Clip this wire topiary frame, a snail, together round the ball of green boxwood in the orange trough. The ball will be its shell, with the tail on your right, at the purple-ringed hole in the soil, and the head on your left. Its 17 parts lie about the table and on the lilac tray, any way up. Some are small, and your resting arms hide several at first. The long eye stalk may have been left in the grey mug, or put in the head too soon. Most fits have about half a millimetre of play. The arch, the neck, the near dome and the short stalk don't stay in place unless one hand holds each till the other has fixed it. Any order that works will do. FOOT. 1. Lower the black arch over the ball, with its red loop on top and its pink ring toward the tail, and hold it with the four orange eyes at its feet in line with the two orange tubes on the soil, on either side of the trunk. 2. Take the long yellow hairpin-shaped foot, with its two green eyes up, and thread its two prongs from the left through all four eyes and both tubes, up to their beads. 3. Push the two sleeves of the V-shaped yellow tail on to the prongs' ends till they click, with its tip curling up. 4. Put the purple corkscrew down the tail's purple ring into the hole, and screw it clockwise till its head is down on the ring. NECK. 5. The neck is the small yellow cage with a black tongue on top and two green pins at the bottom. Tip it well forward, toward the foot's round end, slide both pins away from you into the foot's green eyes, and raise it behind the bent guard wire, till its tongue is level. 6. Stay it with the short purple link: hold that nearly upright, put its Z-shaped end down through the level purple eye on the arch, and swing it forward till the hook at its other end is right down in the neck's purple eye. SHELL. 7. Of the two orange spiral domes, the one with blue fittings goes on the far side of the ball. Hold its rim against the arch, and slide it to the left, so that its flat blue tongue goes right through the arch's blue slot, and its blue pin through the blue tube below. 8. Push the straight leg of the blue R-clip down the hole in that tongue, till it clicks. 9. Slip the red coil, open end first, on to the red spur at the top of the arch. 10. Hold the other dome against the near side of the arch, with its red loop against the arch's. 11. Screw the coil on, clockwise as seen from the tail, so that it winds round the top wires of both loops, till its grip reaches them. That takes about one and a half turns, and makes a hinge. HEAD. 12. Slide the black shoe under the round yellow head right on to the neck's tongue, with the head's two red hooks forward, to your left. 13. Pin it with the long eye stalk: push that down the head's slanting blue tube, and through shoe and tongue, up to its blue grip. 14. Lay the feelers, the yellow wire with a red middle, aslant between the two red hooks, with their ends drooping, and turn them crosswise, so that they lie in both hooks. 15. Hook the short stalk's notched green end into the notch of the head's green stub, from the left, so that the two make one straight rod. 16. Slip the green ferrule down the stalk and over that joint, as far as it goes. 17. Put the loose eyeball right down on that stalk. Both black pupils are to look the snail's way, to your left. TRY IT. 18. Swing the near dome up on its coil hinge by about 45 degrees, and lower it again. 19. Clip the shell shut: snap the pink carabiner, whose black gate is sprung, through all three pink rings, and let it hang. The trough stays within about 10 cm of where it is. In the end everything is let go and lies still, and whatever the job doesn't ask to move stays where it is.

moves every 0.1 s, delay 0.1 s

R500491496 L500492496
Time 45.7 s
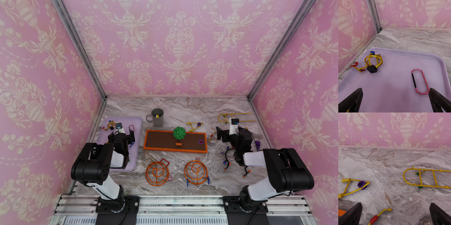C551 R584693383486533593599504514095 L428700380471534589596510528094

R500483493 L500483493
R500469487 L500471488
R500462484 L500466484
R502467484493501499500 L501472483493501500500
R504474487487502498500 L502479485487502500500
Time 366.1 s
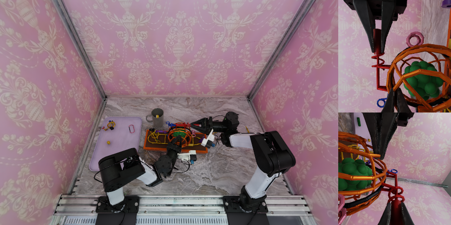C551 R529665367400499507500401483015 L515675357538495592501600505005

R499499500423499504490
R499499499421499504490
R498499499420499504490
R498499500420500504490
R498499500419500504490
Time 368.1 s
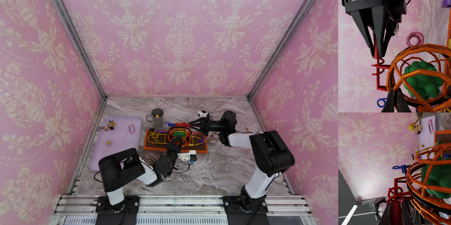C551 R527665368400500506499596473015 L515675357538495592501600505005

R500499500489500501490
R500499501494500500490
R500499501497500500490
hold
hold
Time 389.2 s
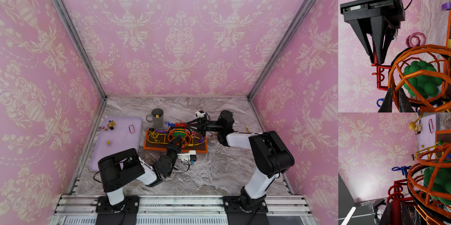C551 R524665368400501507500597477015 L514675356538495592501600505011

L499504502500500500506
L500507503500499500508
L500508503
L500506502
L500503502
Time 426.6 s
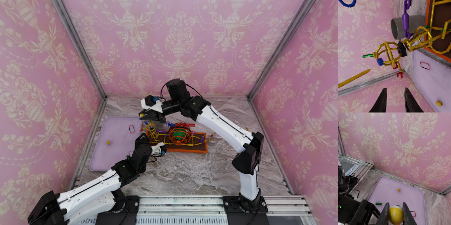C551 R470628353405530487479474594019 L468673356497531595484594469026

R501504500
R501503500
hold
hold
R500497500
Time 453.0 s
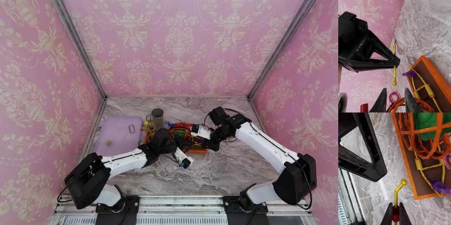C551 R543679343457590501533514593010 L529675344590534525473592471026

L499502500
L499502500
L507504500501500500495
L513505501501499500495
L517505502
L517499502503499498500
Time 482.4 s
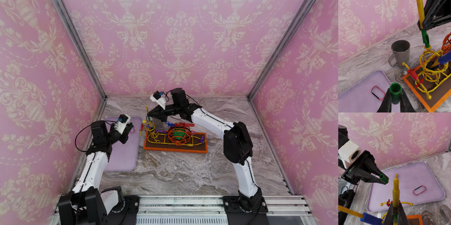C551 R473658380404529499508529595006 L450671371550538578579516441012

R504499501
R503500502
R502500502
R501500502
hold
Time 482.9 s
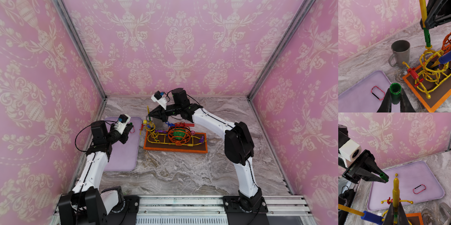C551 R474658379404530499508529595006 L450671371550538578579516441012

hold
hold
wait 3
L504490505498502499490
L507481510496505497490
L512466517494509495490
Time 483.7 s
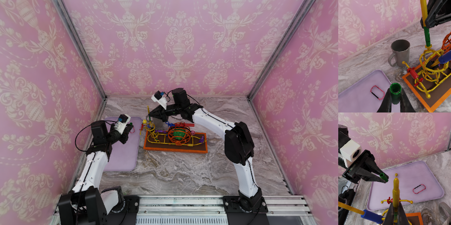C551 R475659380404530500509529595006 L450671372550540577579515440012

L518455520494512493490
L524453516492515491490
L528457510490517490490
L530461506488518488490
L533464504487519487490
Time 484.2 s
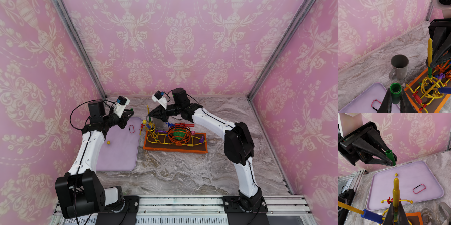C551 R475659380404530500509529595006 L453655381559541569574507433012

L538468502486521487490
L541471501486523486490
L538477498488521487490
L533483494489518488490
L527487490491515490490
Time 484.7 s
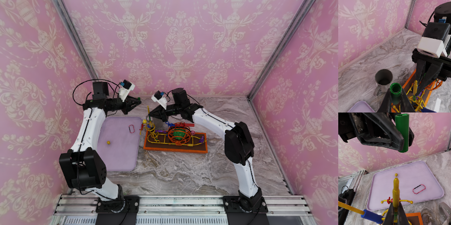C551 R475658380404530500509529595006 L465643388578540548557486419012

L523487491494513491490
L520487492496511492490
L516489493497509494490
L515492493498508494490
L515494493499507495490
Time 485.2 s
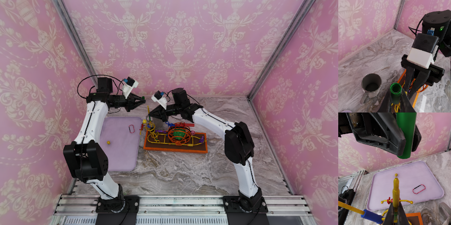C551 R475658380404530500509529595006 L470641388585538537548476415012

L516496493499507495490
L516498493499507495490
L513499495499506495490
L510499496499505495490
L509499496499504496490
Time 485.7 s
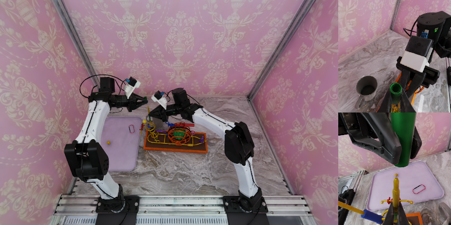C551 R475658380404529500509529595006 L473641387587537534544475414012

L508498496499504496490
L508498496499504496490
L508497496499504496490
L507498497499504497490
L504499498499502498490
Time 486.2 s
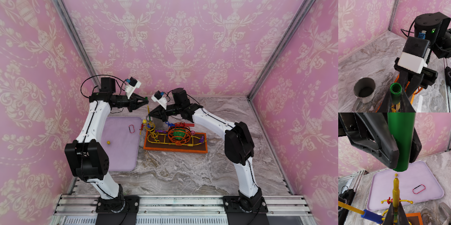C551 R475658380404529500509529595006 L474640387588535532542474413012

L502499499
L500498499
L500498499
hold
hold
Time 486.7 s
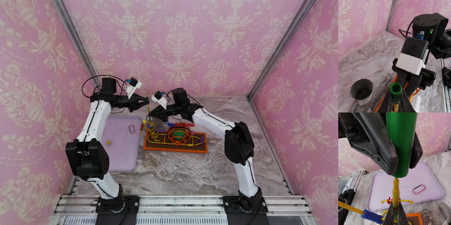C551 R475658380404529500509529595006 L475641386589534530540472413012

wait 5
L500500498
L501501497
L501503496
L500504496
L500503496
L500502497
L500502497
L500503498
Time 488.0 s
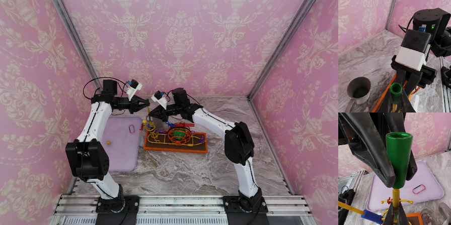C551 R475658380404529500509529595006 L475643385589534529540470413012

L500503497
L500505497
L500503498
hold
L499497499
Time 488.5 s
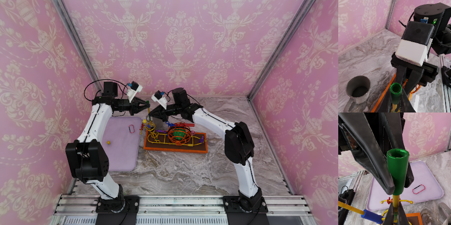C551 R475658380404529500509529595006 L475645385589534529540470413012

L499497499
L500498499
hold
hold
hold
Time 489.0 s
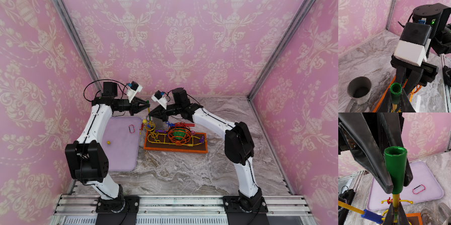C551 R475658380404529500508529595006 L475645385589534530540472413012

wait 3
L500502499
L500504499500501500490
L500506498
L501508498
L501510497
L501509497
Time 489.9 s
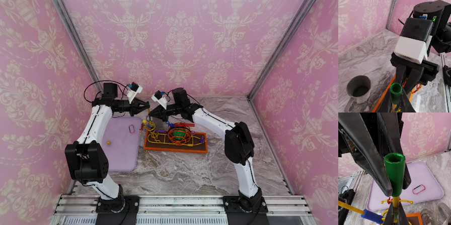C551 R475658380404529500508529595006 L475646384589534530540472413012

L501510496
L501511496
L501512496
L502512496
L502510496
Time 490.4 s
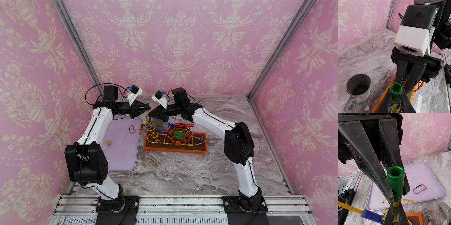C551 R475658380404529499508529595006 L475649383589534530540472413012

L502508497
L502504498
L501502499
hold
hold
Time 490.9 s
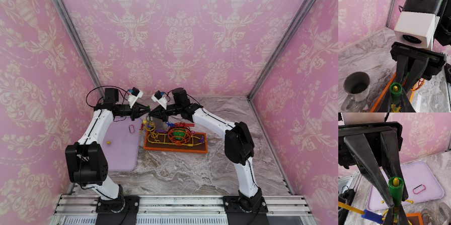C551 R475658380404529500508529595006 L475652382589534530540472413012

hold
L502501499
L501501499
L501501499
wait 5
R500500500500500500514
R500500500500500500510
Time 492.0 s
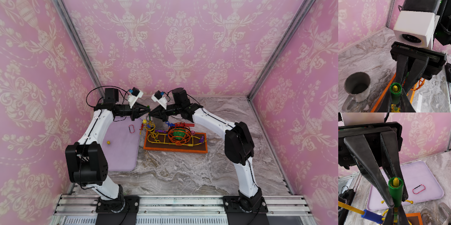C551 R475658380404529500508529595006 L475652383589534530540473412012

R500500500500500500508
R501503498
R501504498
R501503498
R508502498
R514500499
R514500498
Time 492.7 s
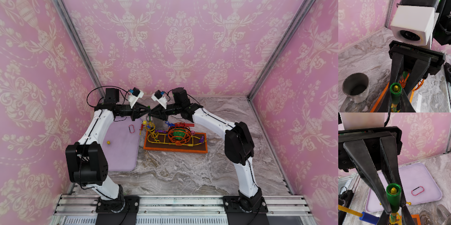C551 R474657380404528500508527596017 L476652382589534529539473412012

R518499499
R519497497
R521496498
R518496497
R515496494
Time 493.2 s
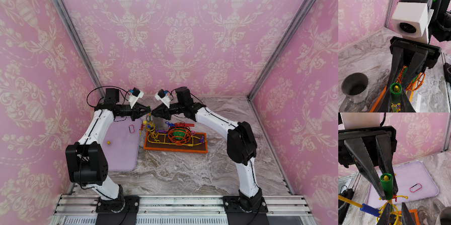C551 R479657382404529502510528595017 L476652382590534529539472412012

R512497491
R513497491
R514497492
R513497493
R510498492
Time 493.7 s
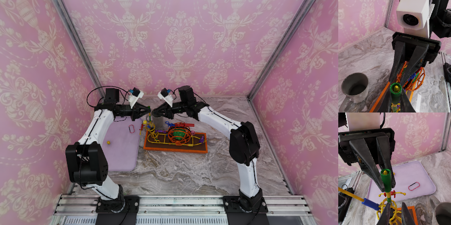C551 R482656383404529502511528596017 L476652382590534529539472412012

R507499491
R506500491
R506499491
R506499491
R505498493
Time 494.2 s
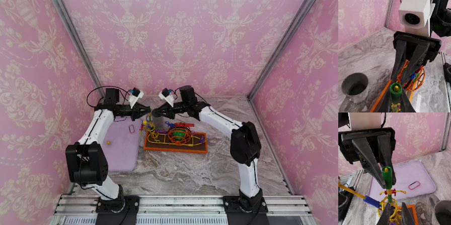C551 R483656382404529501510528595017 L476652382590534529539472412012

R503498496
R501500498
R500503499
R500503500
hold
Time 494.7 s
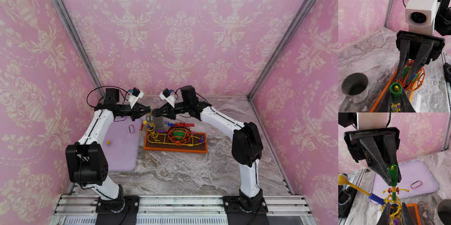C551 R484655380404529500508529595017 L476652382590534529539472412012

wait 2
L500503500
L499507499
L499510498
L499511497
L499507498
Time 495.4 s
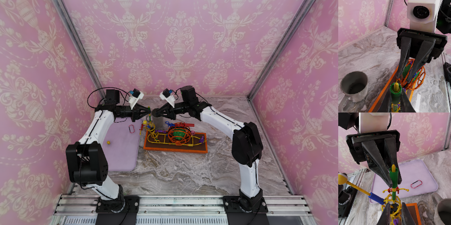C551 R485656380404529500508529595017 L476654381590534529539471412012

L499504498
L499503498
L500503498
L500503497
L499503497
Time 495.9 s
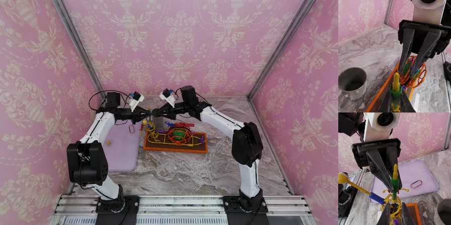C551 R485656380404529500508529595017 L476658381590534528539470413012

L500501497
L500498498503500500490
L499494499504500500490
L499493499503500500490
L500494498503500500490
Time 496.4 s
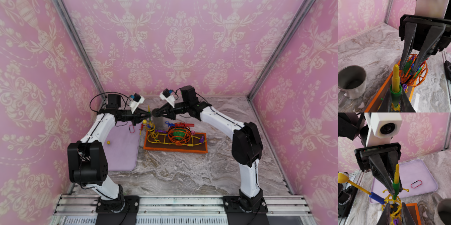C551 R485656380404529500508529595017 L476660380590534528539470413012

L500494498
L500494498
L500494498
L500496499
hold
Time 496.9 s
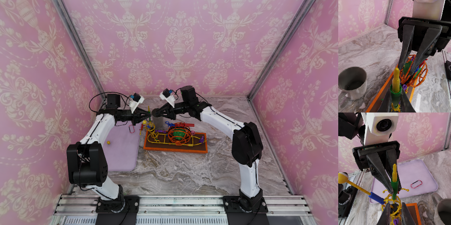C551 R485656380404529500508529595017 L476659380590534529539472412012

hold
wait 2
L499502499
L499504498
L499505498
L500505498
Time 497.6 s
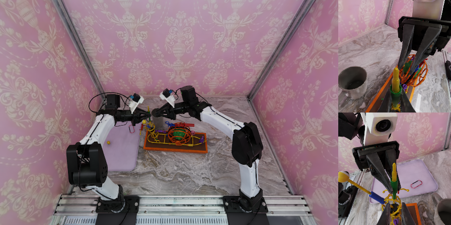C551 R485656380404529500508529595017 L475660380589534529539471413012

L500503498
L500503498
L501503498
L501503498
hold
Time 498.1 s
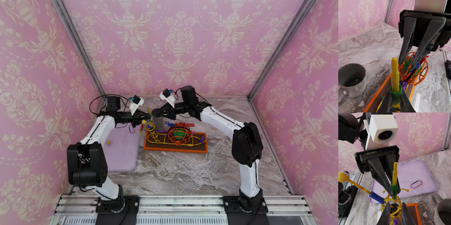C551 R485655380404529500508529595017 L475662379589534529539470413012

hold
L501498500
L501498500
L501498500
hold
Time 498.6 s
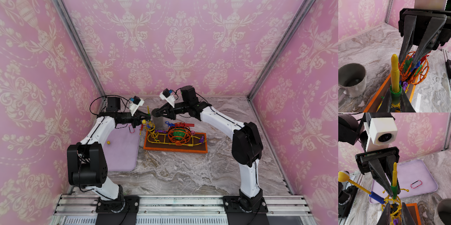C551 R484655380404529500508529595017 L475663379589534529539471413012

hold
L501501499
L501504498
L501507497
L501509497
L501509497
L501508498
L501505499
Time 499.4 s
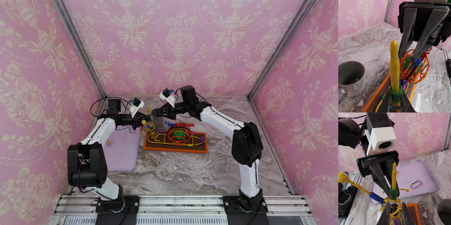C551 R484655380404529500508528596017 L475665378590534529539471413012

L501503500
hold
hold
hold
L500502499
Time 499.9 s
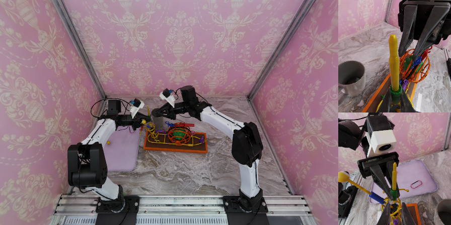C551 R484655380404529500508528596017 L475666378590533529539472412012

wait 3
L500500500
L499499500
hold
hold
L499499500500499500514
L499499500500499500511
L499500500500499500509
hold
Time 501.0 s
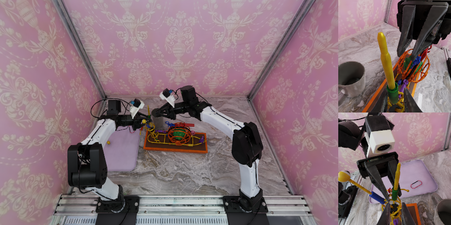C551 R484655380404529500508528596017 L475666377590533529539473412023

hold
hold
L488496498
L478492494
L465498498494494505505
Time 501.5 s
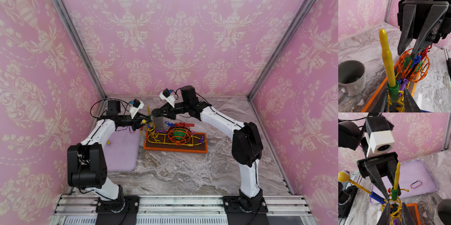C551 R484655380404529500508528596017 L474666377589534530540472413023

L460503502490491509505
L455519506482484515511
L450537509475479520509
L445551507468474522505
L443554505466471522500
